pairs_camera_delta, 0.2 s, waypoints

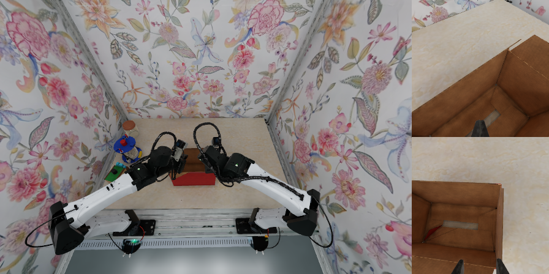R 33 112 700, -16 -3 99, 99 -3 16, 29. L -99 98 746, 55 -20 81, 78 47 -41, 0. Camera 881, 0 -63 -78

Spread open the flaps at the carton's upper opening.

R: position x=+19 y=+5 z=+5 rotation rx=+1.1 ry=+8.1 rz=-0.6 grip=+1 | L: position x=+18 y=-7 z=+9 rotation rx=+1.9 ry=-3.0 rz=-3.5
